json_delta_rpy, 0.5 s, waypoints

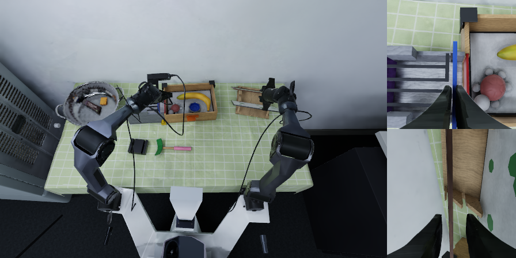R 445 -372 168, 64 5 -77, -76 14 -63, 21. L 422 120 173, 54 3 -84, 8 -100 1, 3. Camera -142 -29 938, 46 -2 -89, 0 -100 2

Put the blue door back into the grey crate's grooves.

{"right": {"position": {"x": 0.0, "y": 0.1, "z": 0.1}, "rotation": {"roll": 0.1, "pitch": 0.0, "yaw": 0.0}}, "left": {"position": {"x": 6.2, "y": 2.1, "z": -4.1}, "rotation": {"roll": 0.6, "pitch": -1.3, "yaw": -0.3}, "grip": 0.00}}
